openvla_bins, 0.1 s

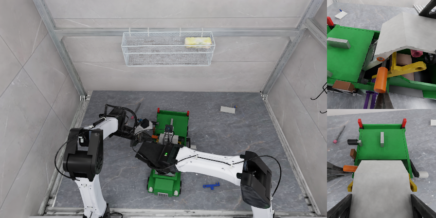R 17 160 819, 10 -16 98, 99 11 -8, 84. L -60 143 903, 88 31 36, 1 73 -68, 0. Camera 899, 0 -63 -78

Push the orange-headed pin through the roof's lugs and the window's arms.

128 128 128 128 128 128 116 128 128 128 128 128 128 0
